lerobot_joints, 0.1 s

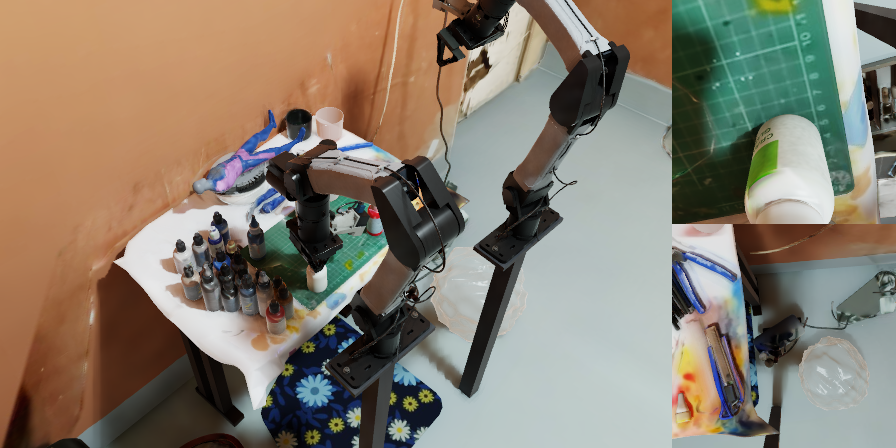R joints -13 77 97 -85 -6 -11, 269 -255 302, 44 0 -90, 0 -100 0, 92. L joints -1 73 47 -64 -1 99, 187 209 77, 0 1 -100, -99 17 0, 25. Camera -404 688 1018, 50 -45 -74, -67 -74 0
{"right_j1.pos": -12.8, "right_j2.pos": 76.8, "right_j3.pos": 97.4, "right_j4.pos": -85.0, "right_j5.pos": -5.6, "right_j6.pos": -11.5, "right_grip.pos": 100, "left_j1.pos": -0.7, "left_j2.pos": 72.7, "left_j3.pos": 46.8, "left_j4.pos": -64.3, "left_j5.pos": -0.8, "left_j6.pos": 98.7, "left_grip.pos": 27}

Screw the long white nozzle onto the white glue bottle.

{"right_j1.pos": -10.6, "right_j2.pos": 77.7, "right_j3.pos": 96.3, "right_j4.pos": -86.2, "right_j5.pos": -5.6, "right_j6.pos": -9.9, "right_grip.pos": 100, "left_j1.pos": 0.0, "left_j2.pos": 73.5, "left_j3.pos": 45.1, "left_j4.pos": -64.6, "left_j5.pos": 0.0, "left_j6.pos": 99.8, "left_grip.pos": 15}
